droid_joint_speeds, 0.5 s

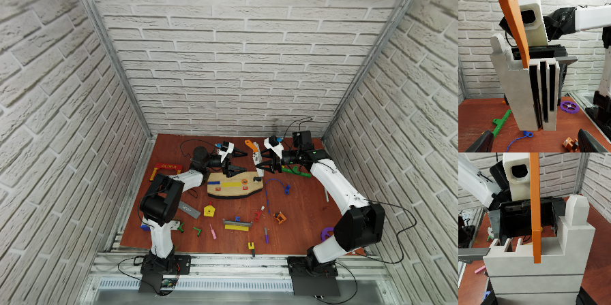R joints 12 91 82 -38 -62 -39, 346 -78 291, 12 93 -35, 98 -16 -9, 60. L joints -23 110 64 66 72 -19, 348 -14 275, -10 -99 11, -99 10 2, 80. Camera -107 56 915, 62 -1 -79, 1 -100 2

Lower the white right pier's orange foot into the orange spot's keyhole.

[0.00, 0.02, 0.01, 0.00, 0.00, 0.00, 0.80, 0.01, 0.00, 0.00, -0.01, 0.00, 0.01, 0.14]
